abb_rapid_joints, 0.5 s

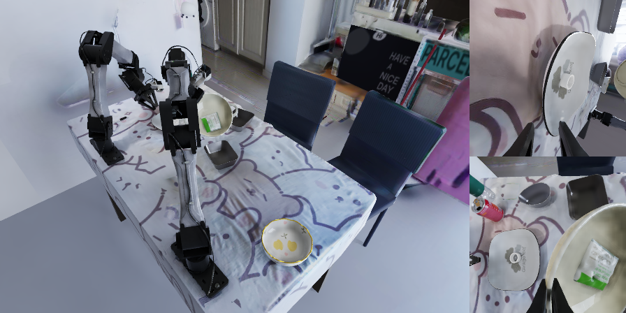R joints 59 127 129 -55 18 44, 331 130 209, 55 34 -76, 23 -94 -25, 6. L joints 40 114 73 -73 46 34, 280 415 65, 23 -73 -64, 18 -62 77, 29. Camera -189 -709 791, 48 57 -67, 76 -65 0
T_ROB_R: MoveAbsJ [59.5,126.6,129.4,-54.9,17.8,44.3], vmax, fine, tool0;
T_ROB_R: g_MoveTo 5.6;
T_ROB_L: MoveAbsJ [40.3,114.2,72.8,-73.2,45.7,34.3], vmax, fine, tool0;
T_ROB_L: g_MoveTo 29.1;

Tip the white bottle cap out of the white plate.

T_ROB_R: MoveAbsJ [59.6,126.0,126.9,-55.1,17.5,44.6], vmax, fine, tool0;
T_ROB_R: g_MoveTo 0.0;
